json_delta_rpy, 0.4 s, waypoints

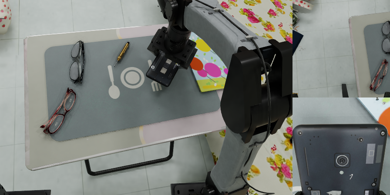R 382 -166 68, 8 -5 -100, -51 -86 0, 75. L 277 307 305, 48 -1 -88, 3 -100 3, 92. Camera -9 0 714, 38 -13 -92, -5 -99 12

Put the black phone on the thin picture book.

{"right": {"position": {"x": 97.1, "y": -105.4, "z": 15.0}, "rotation": {"roll": 3.0, "pitch": -5.0, "yaw": -35.3}, "grip": 0.70}, "left": {"position": {"x": 0.1, "y": 0.0, "z": 0.1}}}
